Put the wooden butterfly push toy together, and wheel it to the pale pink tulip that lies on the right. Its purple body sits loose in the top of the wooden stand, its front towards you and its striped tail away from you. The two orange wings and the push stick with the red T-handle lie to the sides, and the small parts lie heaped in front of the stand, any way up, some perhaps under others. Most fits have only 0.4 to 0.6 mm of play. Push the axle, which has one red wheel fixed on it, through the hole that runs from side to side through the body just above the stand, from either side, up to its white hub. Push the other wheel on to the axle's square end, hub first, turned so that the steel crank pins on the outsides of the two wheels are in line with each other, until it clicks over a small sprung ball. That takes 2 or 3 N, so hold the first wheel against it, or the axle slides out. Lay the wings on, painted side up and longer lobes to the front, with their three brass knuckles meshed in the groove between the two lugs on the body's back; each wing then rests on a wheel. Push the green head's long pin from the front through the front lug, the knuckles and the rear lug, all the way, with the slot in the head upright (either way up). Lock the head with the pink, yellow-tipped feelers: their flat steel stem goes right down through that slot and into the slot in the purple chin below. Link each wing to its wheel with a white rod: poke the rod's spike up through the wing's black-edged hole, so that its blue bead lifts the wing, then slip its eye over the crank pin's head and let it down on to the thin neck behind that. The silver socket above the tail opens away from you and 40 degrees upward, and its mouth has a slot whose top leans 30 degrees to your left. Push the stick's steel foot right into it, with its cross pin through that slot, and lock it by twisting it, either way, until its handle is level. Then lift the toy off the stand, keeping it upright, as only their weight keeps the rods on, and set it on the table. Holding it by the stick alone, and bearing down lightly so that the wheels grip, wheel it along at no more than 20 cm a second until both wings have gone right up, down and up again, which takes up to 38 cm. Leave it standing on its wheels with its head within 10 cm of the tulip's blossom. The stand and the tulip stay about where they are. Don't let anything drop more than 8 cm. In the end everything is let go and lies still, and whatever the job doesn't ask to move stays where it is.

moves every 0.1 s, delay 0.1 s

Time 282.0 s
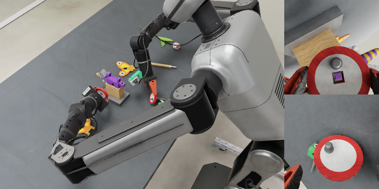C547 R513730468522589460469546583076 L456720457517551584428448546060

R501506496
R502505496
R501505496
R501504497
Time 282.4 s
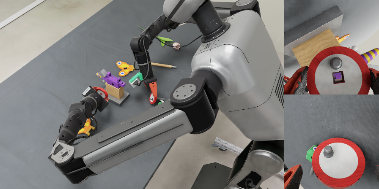C547 R513732467522589460469545584076 L456720457517551584428448546060

R501504497
R501503497
R500503497
R500503497
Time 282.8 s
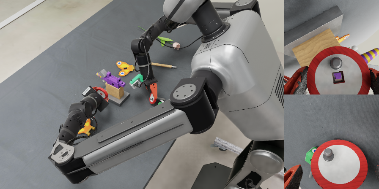C547 R514734466522589460469546583076 L456720457517551584428448546060

R500502497
R501502498
R500502498
R500502498
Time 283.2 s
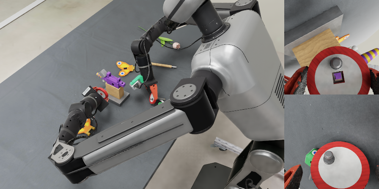C547 R514734465522589460469546583076 L456720457517551584428448546060

R500502498
R500502498
R500502498
R500502498
